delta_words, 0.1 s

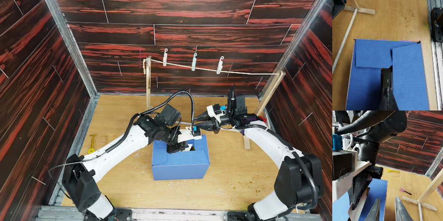R 118 593 411, -99 8 -11, -12 -16 98, 24. L 83 666 343, 64 77 5, 4 3 -100, 1. Camera 893, 0 78 63, 100 0 0

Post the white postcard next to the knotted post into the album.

R right 0 tipaway 0 open 1 L left 3 up 2 tipaway 1 tipright 4 close 1
